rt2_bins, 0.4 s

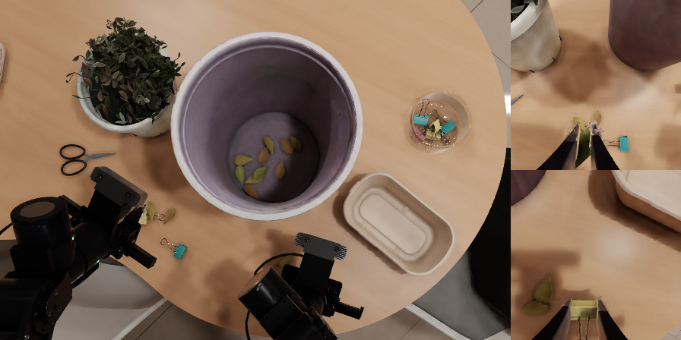R 384 -20 47, 34 -14 -93, -27 -96 4, 24. L 483 260 141, 51 -30 -81, -51 -86 0, 11. Camera 452 13 857, 13 9 -99, 4 -100 -8

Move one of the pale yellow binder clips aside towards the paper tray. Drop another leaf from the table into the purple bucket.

0 133 117 113 128 128 129 255 124 112 172 122 115 133 255
